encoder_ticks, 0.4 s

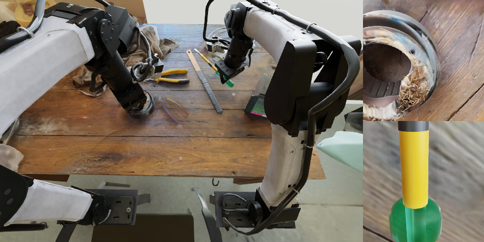R joints 7 131 110 -70 -1 -28, 438 -168 43, 0 2 -100, 59 -81 -2, 22. L joints -16 97 82 -72 3 37, 302 135 126, 4 -6 -100, -80 -60 1, 67. Camera 54 -14 559, 38 1 -92, 2 -100 -1
2133,3534,3304,1253,2039,1724,22,1863,3151,2977,1227,2085,2473,67

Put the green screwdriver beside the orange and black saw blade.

2128,3531,3302,1259,2045,1731,0,1863,3151,2977,1227,2085,2473,67
